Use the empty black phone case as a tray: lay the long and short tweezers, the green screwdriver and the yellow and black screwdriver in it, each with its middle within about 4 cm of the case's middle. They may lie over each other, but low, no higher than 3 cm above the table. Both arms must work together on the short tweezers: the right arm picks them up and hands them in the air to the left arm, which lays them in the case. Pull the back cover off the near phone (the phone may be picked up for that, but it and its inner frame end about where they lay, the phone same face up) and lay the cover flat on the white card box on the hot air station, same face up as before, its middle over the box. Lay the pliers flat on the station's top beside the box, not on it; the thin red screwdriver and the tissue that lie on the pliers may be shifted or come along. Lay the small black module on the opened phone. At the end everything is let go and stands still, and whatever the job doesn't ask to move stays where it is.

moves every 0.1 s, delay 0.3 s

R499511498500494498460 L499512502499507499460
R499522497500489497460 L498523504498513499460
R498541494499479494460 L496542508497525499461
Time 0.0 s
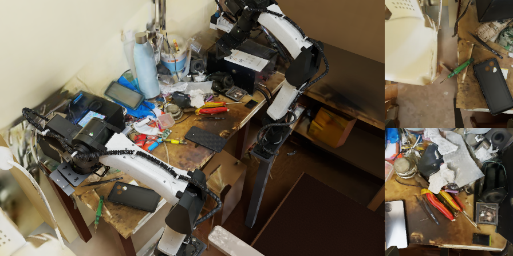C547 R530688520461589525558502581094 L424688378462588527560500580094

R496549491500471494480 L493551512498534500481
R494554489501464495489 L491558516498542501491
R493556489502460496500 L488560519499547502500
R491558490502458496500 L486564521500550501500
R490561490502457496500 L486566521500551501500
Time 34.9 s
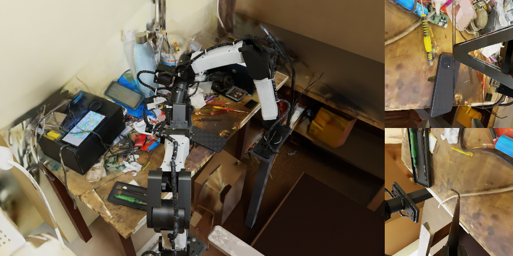C547 R479729457475571434521571568008 L490725446499573568520433572036

L500502520506500500500
L500500519506500500500
L500498515505500500500
L500497511504500500500
L500495508504500500500
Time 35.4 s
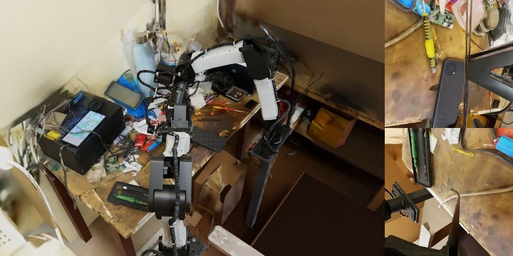C547 R479729457475571434520571568008 L490731452499573568520434572036

L500495507504500500500
L500495507504500500500
L500495507503500500500
L500496505
L500498504
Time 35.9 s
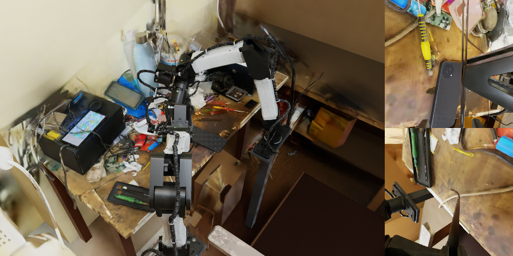C547 R479729457475571434520571568008 L490731453499572569520433571036

hold
hold
hold
hold
hold
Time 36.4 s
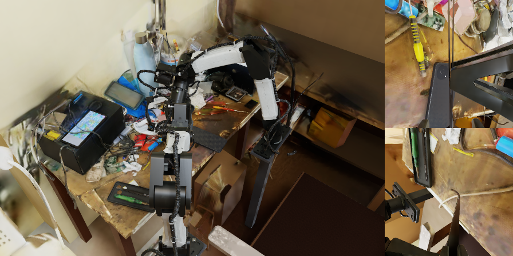C547 R479729457475571434520571568008 L490730455499571570520431570036

L500500499500500500465
L500500499500500500465
L500500499500500500486
hold
hold
hold
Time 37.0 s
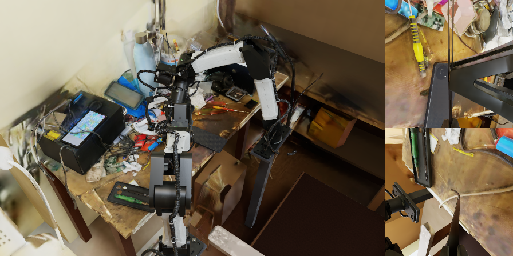C547 R479729457475571434520571568008 L490730455499571571520431570001

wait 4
R500501500501500500540
R500501500501500500540
R500501501501500500540
R501500500500500500540
R501500500500500500540
R501500500500500500523
R501500500500500500507
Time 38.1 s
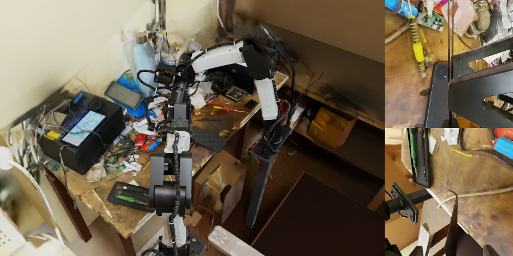C547 R479729458474571435521570568071 L490730455499571571520431570001

hold
hold
hold
hold
R506494508501500499500
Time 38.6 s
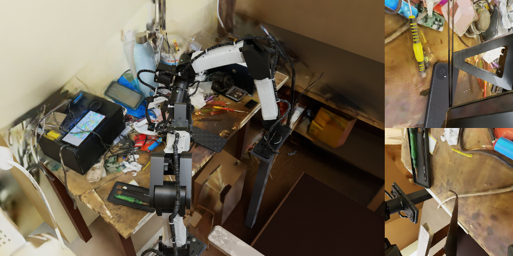C547 R479728458474571435520570569094 L490730455499571571520431570001

R512486516503501499500
R530488519513504497500
R546491523523508496500
R561504518532511493500 L498494489499500500500
R568518516537514489500 L497487479498500501500
R566529514539516486500 L485493460490500503500
R564533517541518486500 L474503445482500506500
R554541523539520488500 L462523432471500508500
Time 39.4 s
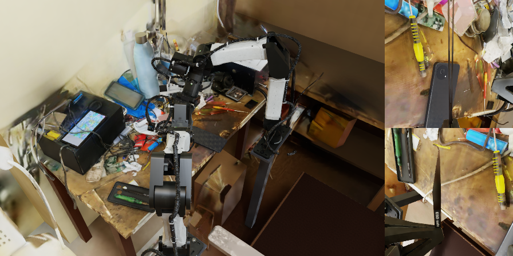C547 R495723464468585459527550582094 L490729453499571571520431569001

R546547528538520490500 L459538424464501509500
R525547528528516493500 L459545419460502509500
R505542526519512497500 L460544416459502509500
R493525520511508501500 L463539418461503509500
R491515513507505501500 L464534421463503509500
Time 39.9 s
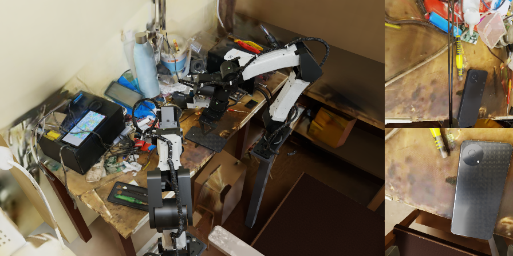C547 R518737465479598502543508590094 L476731434491585552523451584001

R495510509506503499500 L468531430467503509500
R498510508505503498500 L472530438470502508500
R501511507504502496500 L480532453476502507500
R502511506504502496500 L486534464481501505500
R503510505503501496500 L492533473485501504500
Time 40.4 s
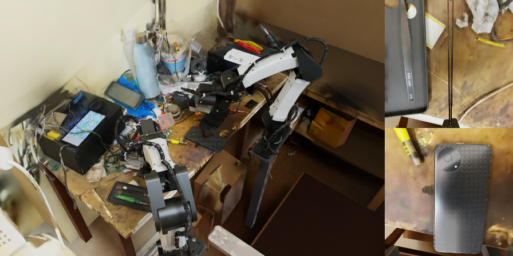C547 R516741468475596509547504588094 L463742411485597520526484595001

R503506504502501498500 L492529483490500503500
R501502502 L492523490493500504500
L492521492494499504500
L493518492494499503500
L493516491494499503500
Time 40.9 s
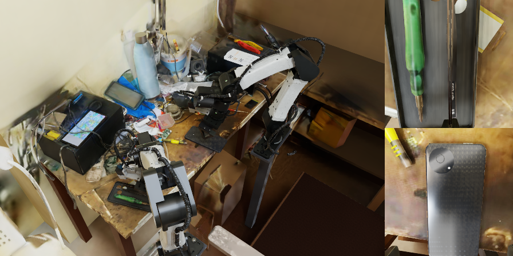C547 R516743470478597512548500588094 L462753404484598509529496596001

L494514491494499503500
L494514489494499503500
L494512489493498503500
L495509488493498503500
L495507489493498503500
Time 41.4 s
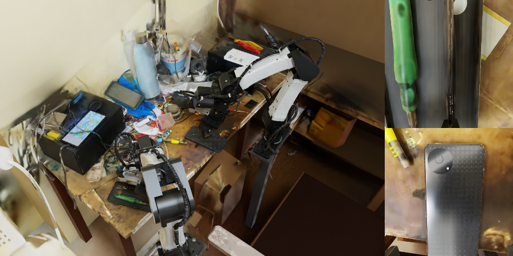C547 R516744470478597513548500588094 L461757405483598510529495595001

L495507488493498502500
L495507488493498502500
L495507487493498502500
L496506488493498502500
L498503490495499501500
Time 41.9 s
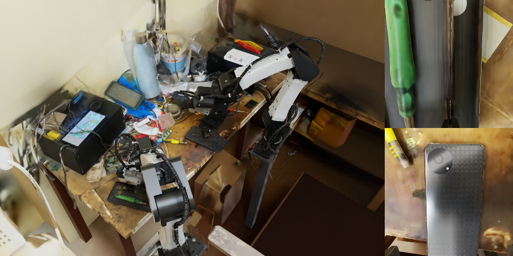C547 R516744470478597513548500587094 L461758405482598510529496596001

L499502493497499501500
L500501495
L501501495
L501500497
L501500498
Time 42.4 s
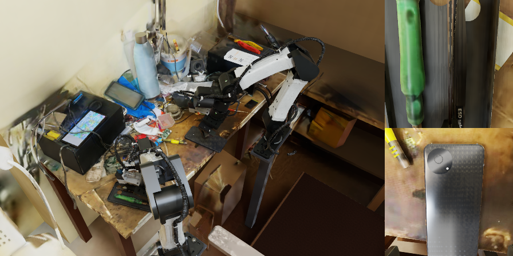C547 R516744470478597513548500587094 L459759403480598506528500596001

hold
hold
hold
hold
R498510502 L501499500500500499514
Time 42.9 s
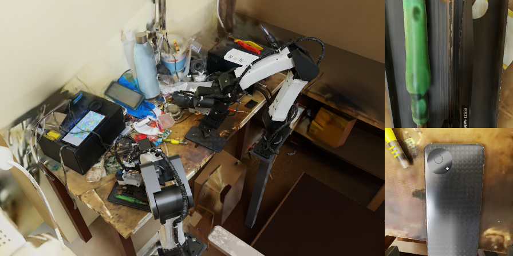C547 R516744470478597513548500587094 L460759402480598505528501596001

R495520504 L501499500500500499512
R493528505 L501499501500500499508
R492530504 L501499502
R490524503 L500486502
R489520502500497503500 L500473503
R491516500500497503500 L502451507505503502500
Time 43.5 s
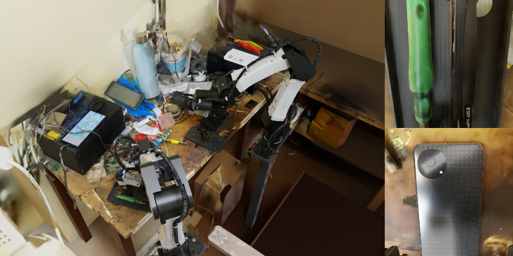C547 R516751472481597514551498586094 L460759402480598504528502596012

R493515499500497502500 L504433512509507504500
R495513499500497502500 L512439516516516509500
R497512499500497501500 L520454518520524513500
R499511499 L525471519521530517500
R499510499 L522479523523532519500
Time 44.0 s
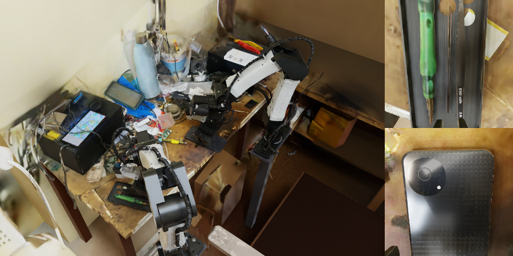C547 R513757473479597514551499586094 L460744404477597512530495595012

R500507499 L519477532527532520500
R500505499 L517471539531532521500
R501503499 L519467543534533522500
R502503499 L520463544536533522500
R502503499 L522460545537534522500
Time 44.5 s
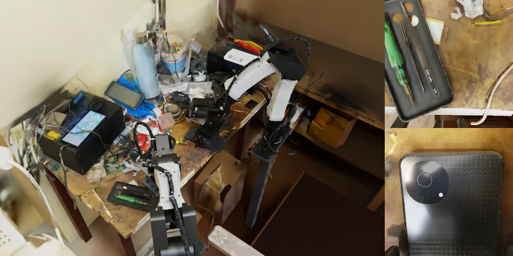C547 R512759473478597514550499586094 L470738407472586543565484574012

R502503500 L524456545538534522500
R502503500 L529453546539536521500
R501502499 L533449545540538520500
L535446543540538519500
L535442540540537519500
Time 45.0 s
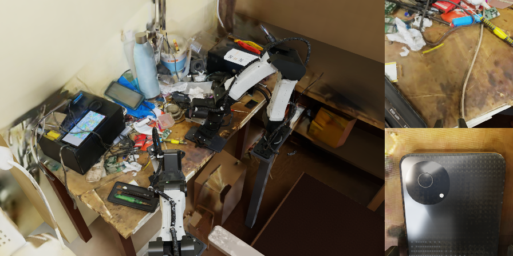C547 R513760473478597514549499587094 L475736416477562575590484541012

L530445534537532517500
L527448527533527514500
L521454518527520511500
L517456512523515508500
L513461509519510506500
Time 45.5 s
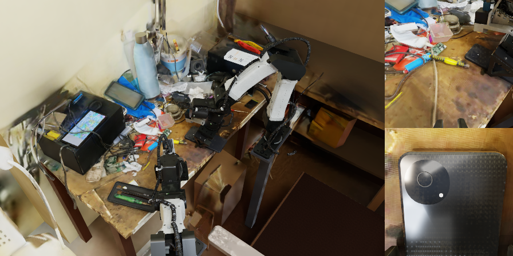C547 R513760473478597513549499587094 L484731427500538593600492503012

L510469506515508504500
L509474505512507503500
L509476504511506503500
L507478504510505503500
L504481504509503502500
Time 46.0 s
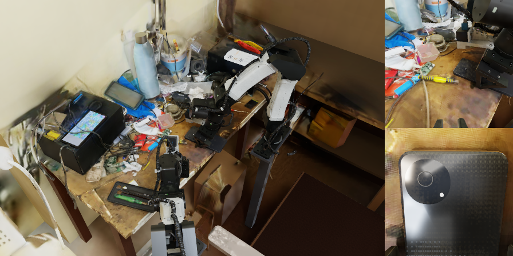C547 R513760473478597513549499587094 L486725429507528596600496494012

L503484503507502501500
L501489502505501501500
L500494501
L499497500
hold
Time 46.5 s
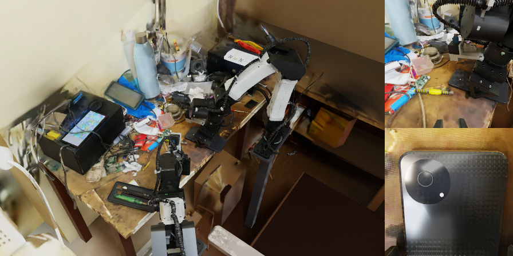C547 R513760473478597513549499587094 L488721430511520597599499489012

hold
hold
R500500500500500500460 L499500500500499500540
R500500500500500500460 L499500500500499500540
R500500500500500500460 L499500500500499500539
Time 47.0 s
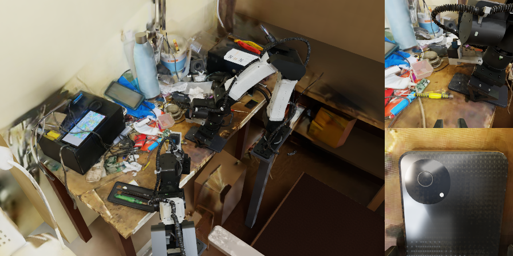C547 R513760473478597513549499587094 L488720430511519598599500489012

R500500501500500500460 L499500500500499500519
R500500501500500500460 L499500500500499500510
R500500500500500500460
hold
hold
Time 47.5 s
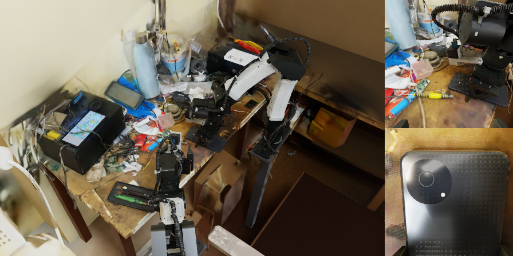C547 R513760473478597513549499587075 L488720430511519598599500489070

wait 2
R500488500
R501475500
R501454507500505501490
R500434514500509502490
R501429532500522504490 L504502511501500499500
R507436548500532503490 L508502523502501499500
R517448558500539500490 L517503543505502499500
R523453559501542498490 L522499558509502498500
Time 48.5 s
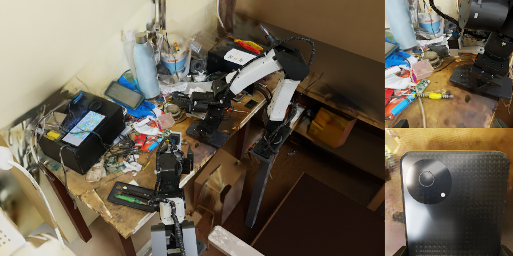C547 R512747476479597514554500584075 L488720430510518598599500489070

R521452558502542499490 L526484572516502498500
R519450559503543499490 L526473578522501497500
R519453561503543498490 L526468581524501497500
R520456561502544497490 L527475579522501496500
R522458556502541497490 L528482576519501496500
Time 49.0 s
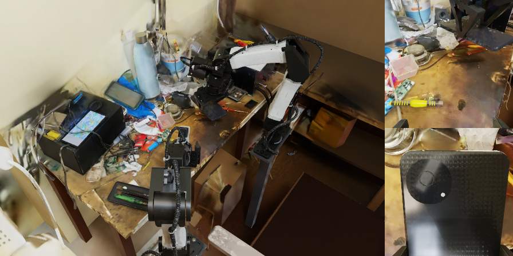C547 R516730500487597521589503545075 L497729451515520597599500485070

R522460552502540497490 L530489574517502496500
R521466540502532496490 L530494573515502497500
R519471531502527496490 L530499573514502497500
R517481516502517496490 L527499573515502496500
R514486507502510496490 L526498573517502496500
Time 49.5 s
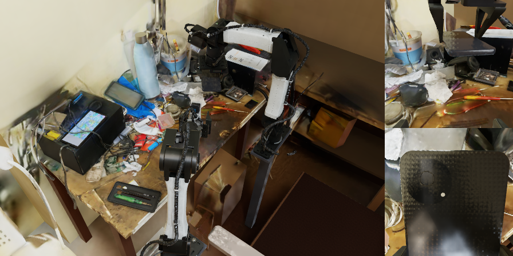C547 R519717523498597524600503495075 L507724483518497598598501482070

R512489502503506496490 L521496566518501495500
R510489503503504497490 L518496558517501495500
R508489505504503498490 L515495544513501496500
R507489505504503498490 L513494535510501496500
R506491504504502498490 L512495525505502497500
